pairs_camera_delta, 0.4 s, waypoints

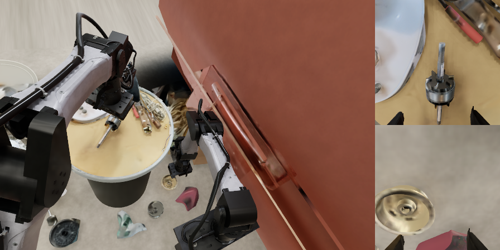R -47 246 1127, -16 54 83, 92 -22 33, 57. L -219 -38 648, -23 41 89, 90 43 3, 63. Camera 1136, 22 -55 -80

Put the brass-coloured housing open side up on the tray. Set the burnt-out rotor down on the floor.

R: position x=-10 y=+30 z=+26 rotation rx=-1.8 ry=-2.1 rz=+0.9 grip=-1 | L: position x=-10 y=+26 z=+34 rotation rx=-1.3 ry=-0.9 rz=+2.7 grip=-2
